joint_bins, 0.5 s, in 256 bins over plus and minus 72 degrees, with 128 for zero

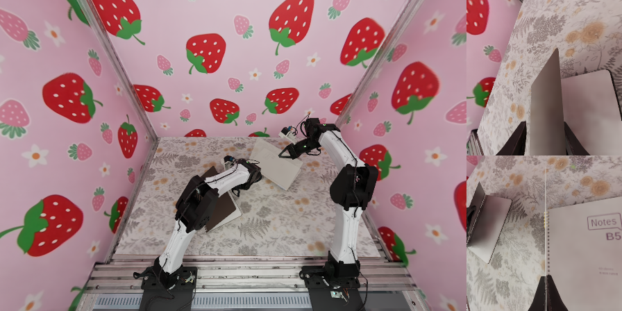R joints 2 130 124 -73 -43 -35, 477 -177 160, 13 69 -72, 68 -58 -44, 2. L joints -43 129 104 -82 -53 -60, 369 145 106, 41 71 -57, 32 -70 -64, 36. Camera -51 64 799, 64 0 -77, -1 -100 0

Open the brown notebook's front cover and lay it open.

128 128 128 128 128 128 0 140 117 129 127 151 135 0
